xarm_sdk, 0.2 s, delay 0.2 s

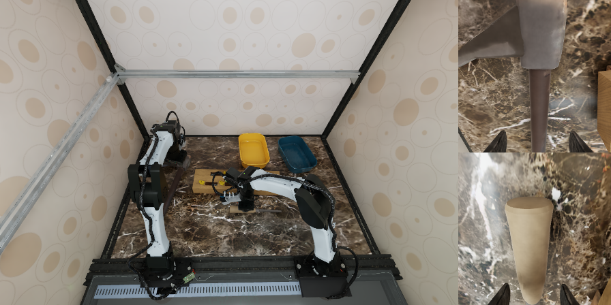R 245 -18 48, -2 -2 -100, 100 -4 -2, 46. L 436 315 128, 11 8 -99, -22 -97 -11, 55. Camera -127 72 886, 64 -2 -77, -2 -100 1
right.set_servo_cartesian([244.7, -18.4, 48.1, -179.1, 1.4, 87.6])
right.set_gripper_position(420)
left.set_servo_cartesian([435.5, 314.9, 128.0, -173.9, -5.1, -13.1])
left.set_gripper_position(506)

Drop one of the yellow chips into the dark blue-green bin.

right.set_servo_cartesian([241.6, -22.4, 84.8, -179.2, 1.3, 87.6])
right.set_gripper_position(428)
left.set_gripper_position(514)
